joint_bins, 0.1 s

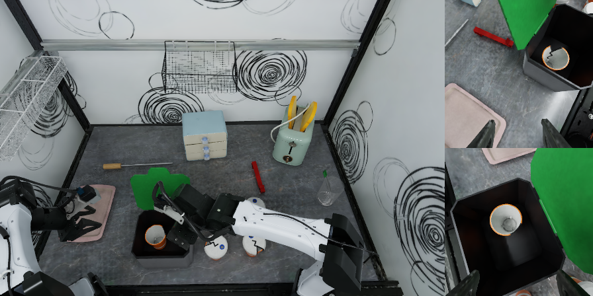R joints 64 88 73 -39 -2 -2, 169 64 172, 22 53 -82, 92 -39 0, 79. L joints 36 66 62 -88 39 93, 188 310 195, 34 -54 -77, -84 -54 0, 49. Camera -132 -48 895, 63 -2 -77, -2 -100 1

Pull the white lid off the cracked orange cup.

127 122 123 127 131 133 229 128 128 128 128 128 128 142
